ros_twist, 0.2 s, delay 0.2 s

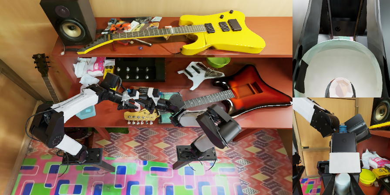R 226 -2 225, 22 97 14, 98 -22 0, 21. L 228 7 148, -14 -83 -54, -99 17 0, 28. Camera -148 -45 931, 47 0 -88, -3 -100 -1

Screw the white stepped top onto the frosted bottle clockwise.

right_twist: {linear: {x: 0.002, y: 0.005, z: -0.008}, angular: {x: -0.22, y: 0.04, z: 0.04}}
right_gripper: {position: 0.017}
left_twist: {linear: {x: 0.001, y: 0.002, z: -0.005}, angular: {x: 0.02, y: 0.01, z: 0.01}}
left_gripper: {position: 0.000}
